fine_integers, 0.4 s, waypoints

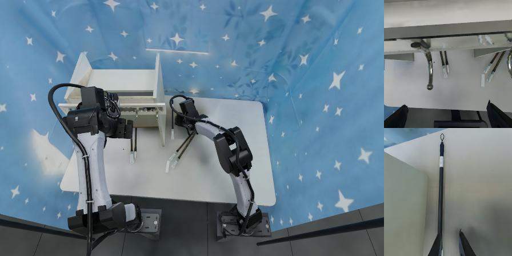R 496 71 53, 56 38 -73, 8 -91 -41, 19. L 268 277 306, 45 1 -89, 0 -100 -1, 92. Camera -117 10 947, 53 0 -85, 3 -100 2
49621,7054,5271,-25808,704,-8190,1868,26774,27650,30626,-30444,66,-7229,9180

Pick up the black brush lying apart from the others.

51039,8836,5214,-25327,774,-8572,1783,26778,27650,30630,-30443,65,-7233,9180
